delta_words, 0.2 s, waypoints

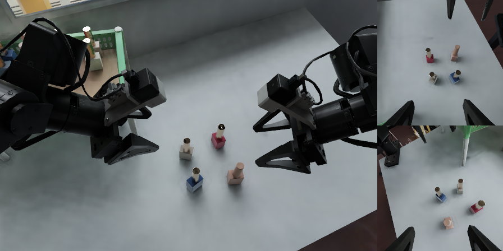R 138 448 224, -78 62 -3, 11 18 98, 70. L -56 439 241, 74 65 17, 22 0 -97, 64. Camera 627, 3 87 50, 100 -3 0

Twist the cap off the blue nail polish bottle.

R left 9 up 5 near 7 ccw 3 tipleft 4 close 1 L right 65 down 41 near 16 tipaway 5 cw 15 tipright 7 close 1
